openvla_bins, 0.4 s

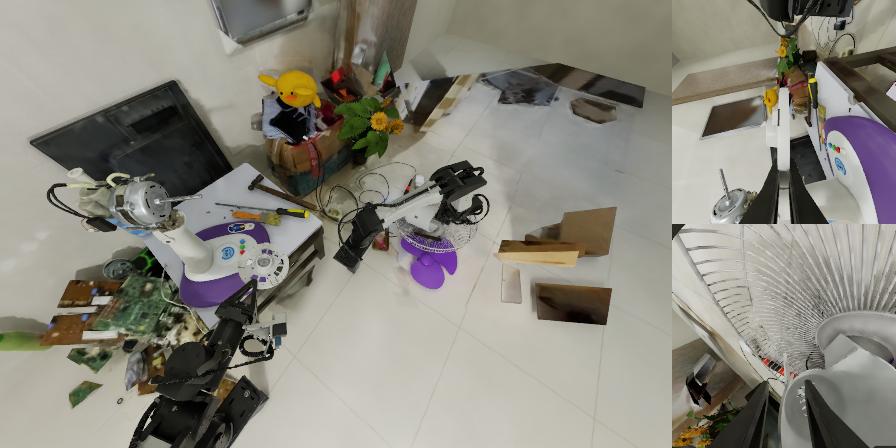R 522 -63 1064, 9 -13 99, -38 91 15, 38. L -197 146 505, 23 -75 61, -21 58 79, 9. Camera 700, 0 -49 -87

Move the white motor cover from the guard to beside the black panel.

128 127 128 128 128 128 0 128 128 128 128 128 128 0
